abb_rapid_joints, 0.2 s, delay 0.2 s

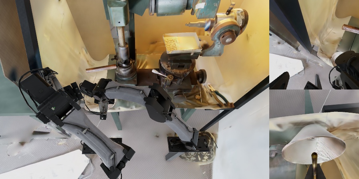R joints 68 130 117 -62 21 -112, 242 212 89, 41 8 -91, 3 99 10, 5. L joints 51 47 82 -83 16 17, 138 334 322, 61 33 -72, 47 -88 0, 92. Camera -155 38 823, 53 1 -85, -1 -100 -2
T_ROB_R: MoveAbsJ [68.0,130.3,117.0,-61.9,21.0,-112.1], vmax, fine, tool0;
T_ROB_R: g_MoveTo 5.5;
T_ROB_L: MoveAbsJ [51.4,46.6,82.1,-82.7,16.2,17.0], vmax, fine, tool0;
T_ROB_L: g_MoveTo 92.0;

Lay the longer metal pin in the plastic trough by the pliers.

T_ROB_R: MoveAbsJ [67.2,126.6,115.0,-63.0,19.4,-111.0], vmax, fine, tool0;
T_ROB_R: g_MoveTo 0.0;
